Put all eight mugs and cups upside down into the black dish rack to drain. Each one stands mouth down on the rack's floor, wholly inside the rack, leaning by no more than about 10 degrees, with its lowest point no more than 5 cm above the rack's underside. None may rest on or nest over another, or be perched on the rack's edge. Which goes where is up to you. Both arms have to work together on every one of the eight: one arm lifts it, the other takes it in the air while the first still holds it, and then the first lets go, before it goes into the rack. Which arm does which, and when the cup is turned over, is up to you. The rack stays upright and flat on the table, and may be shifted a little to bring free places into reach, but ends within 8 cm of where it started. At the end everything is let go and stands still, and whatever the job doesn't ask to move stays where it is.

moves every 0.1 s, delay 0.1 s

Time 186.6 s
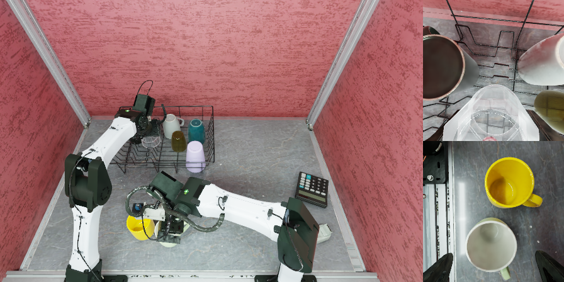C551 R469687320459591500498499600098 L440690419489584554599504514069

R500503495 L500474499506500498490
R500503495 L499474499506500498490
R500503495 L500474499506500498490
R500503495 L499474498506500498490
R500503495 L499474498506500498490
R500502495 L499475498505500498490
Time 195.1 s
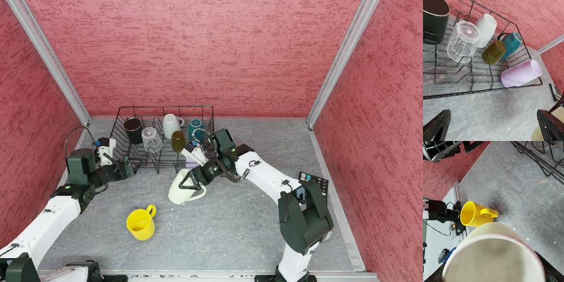C551 R484680354418555486531564571081 L438675369550545574580444479097

R497457522489504523490 L514478464509511480500
R494445523488503525490 L519480468508508478500
R493436523489502526490 L524478476506506478500
R492439517493499523490 L521479485505505482500
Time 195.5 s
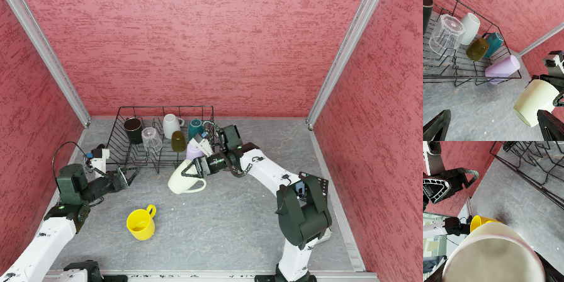C551 R485676361410541488528578556081 L440672360560531574569433472097

R491432516495499524490 L524479490504503482500
R491428517495499525490 L524479492503501481500
R493433514496498522490 L521482493503500483500
R496433515496498522490 L519480495503498482500
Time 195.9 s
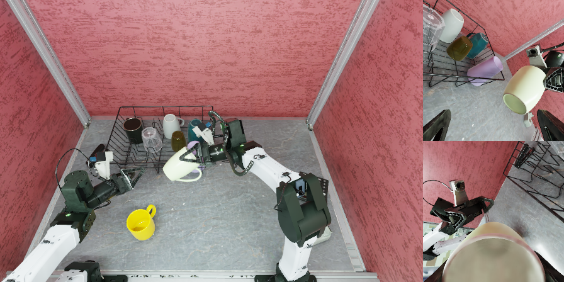C551 R483666367403524490517588543081 L448669357566520572557423469097

R497434516495499522490 L518478496503497481500
R498440514497499520490 L516480496503497483500
R499443513498500519490 L517480497502496481500
R500445512497501519490 L519480498502495479500
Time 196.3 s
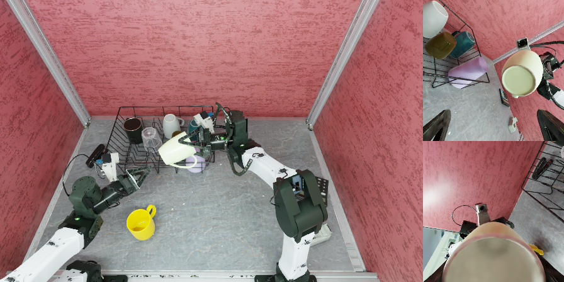C551 R481654374401506491503595531081 L455665356568509573545416469097

R500462510499501517490 L522482497501496478500
R502474508501502514490 L517482498501495479500
R503481505504503512490 L510480499502495481500
R504485501506503509490 L504481499503495485500
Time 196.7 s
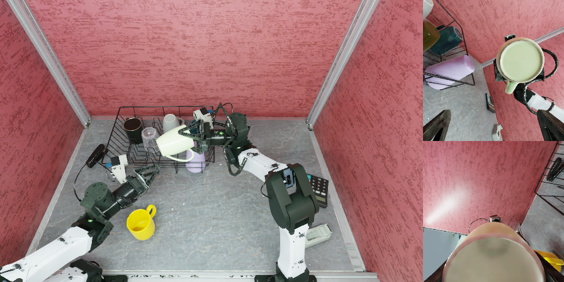C551 R479651377401494491492598521081 L463662356567499574531409471097

R504485501509503508490 L501485499503496488500
R504485501509504507490 L500490498502497491500
R504486502509504506490 L501494497501499493500
R504488502509504505490 L501495496501500494500
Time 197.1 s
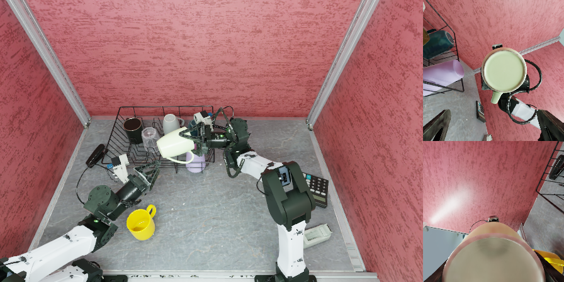C551 R479653376401491490490598519081 L465659356563492577523407471097

R503489503509504505490 L502496496501500494500
R503490504509504505490 L503497495501500495500
R503488504508504505490 L502498495500501496500
R503486503508504505490 L500499495500501497500
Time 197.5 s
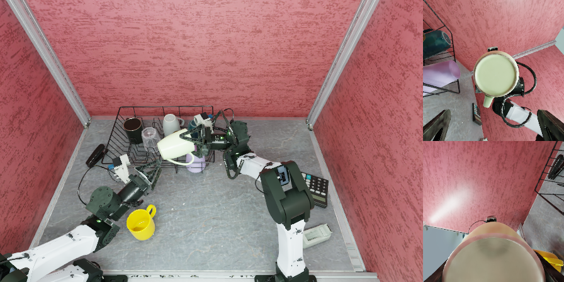C551 R479655376401491490489597520081 L466658356562489578520407471097

R504483503508504505490 L498499496
R504481503508504505490 L499499496
R503481503508504504490 L499499495
R503482503508504504490 L499499495
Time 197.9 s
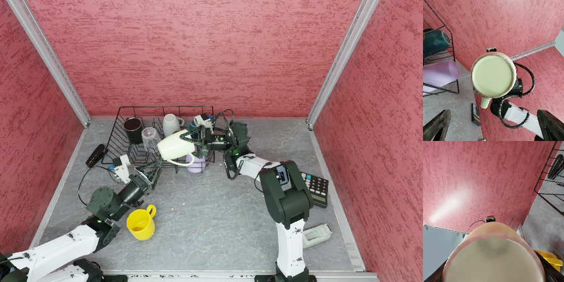C551 R479656376401491490489597520081 L466658356562489578519406471097

R503482504508504504490 L499499495
R503482504508504504490 L499499495
R503482504508504504490 L499499495
R503482504508504504490 L499499495
R503482504508504504490 L499499496
R503482504508504504490 L500497496
R502483503507504504490 L500496498
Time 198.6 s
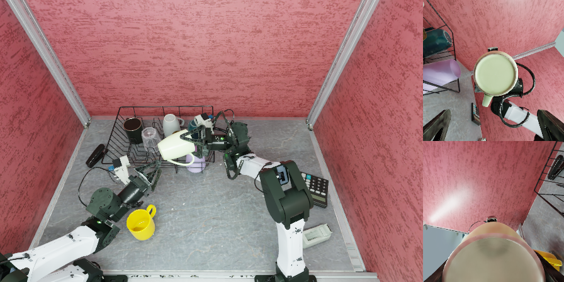C551 R480656376401490490489597521081 L466658356562489578519406472097

R501484502506503503490 L500497498
R501486501504502503490 L500497498
R500487501503502502490 L500498498
R501487501503502502490 L499498498
